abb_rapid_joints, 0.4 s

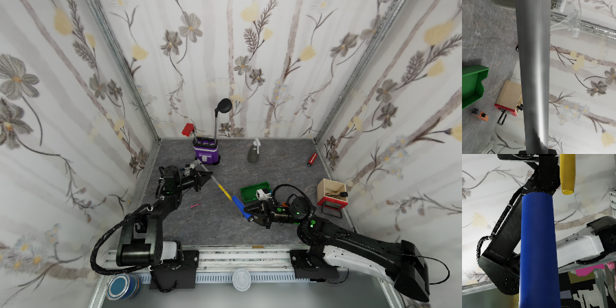R joints 55 50 25 26 -30 104, 115 5 278, 9 100 0, -24 2 -97, 24. L joints 1 80 31 32 60 -90, 329 163 194, 48 -86 -17, 28 -3 96, 11. Camera -112 73 897, 63 -2 -78, -1 -100 1
T_ROB_R: MoveAbsJ [55.1,49.9,25.1,25.8,-29.9,104.1], vmax, fine, tool0;
T_ROB_R: g_MoveTo 24.5;
T_ROB_L: MoveAbsJ [0.7,79.8,31.0,31.9,60.1,-89.8], vmax, fine, tool0;
T_ROB_L: g_MoveTo 11.4;

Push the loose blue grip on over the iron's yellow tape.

T_ROB_R: MoveAbsJ [55.4,50.7,24.7,23.3,-31.1,103.5], vmax, fine, tool0;
T_ROB_R: g_MoveTo 0.0;
T_ROB_L: g_MoveTo 0.0;
